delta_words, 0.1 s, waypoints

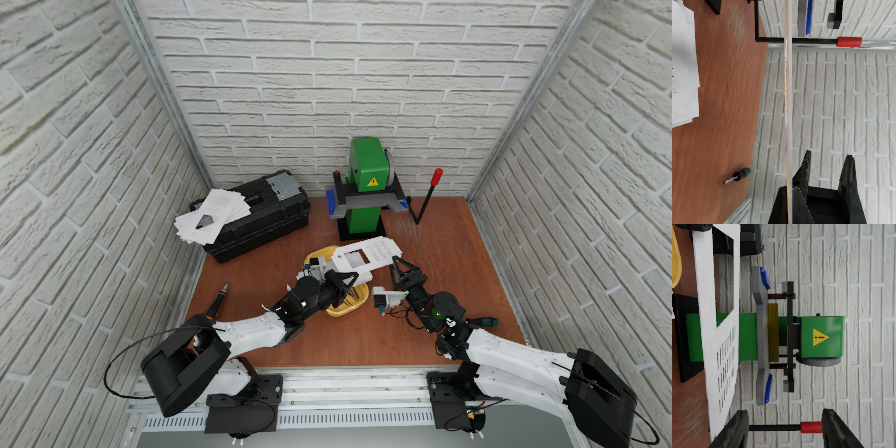R 184 670 384, -44 0 90, 0 -100 0, 45. L 72 708 364, 79 16 60, 10 -99 12, 2. Camera 900, 2 79 62, 100 -3 0

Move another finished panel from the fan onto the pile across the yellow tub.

R right 1 near 1 tipaway 0 open 1 L right 12 up 38 away 5 tipaway 7 ccw 1 tipright 6 close 2
